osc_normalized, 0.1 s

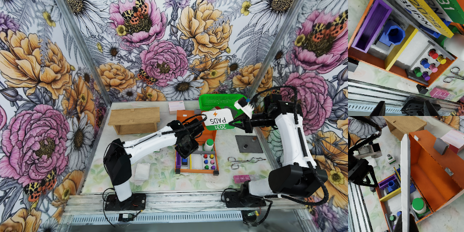R 268 -221 323, 31 77 -56, 84 -50 -23, 5. L 192 -27 172, 6 -27 -96, 54 -80 26, 45. Camera -155 65 881, 65 -2 -76, -2 -100 0

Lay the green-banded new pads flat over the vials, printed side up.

[-0.023, -0.015, -0.043, 0.007, 0.037, -0.024, 1.00, 0.000, 0.000, 0.000, 0.000, 0.000, 0.000, 0.04]
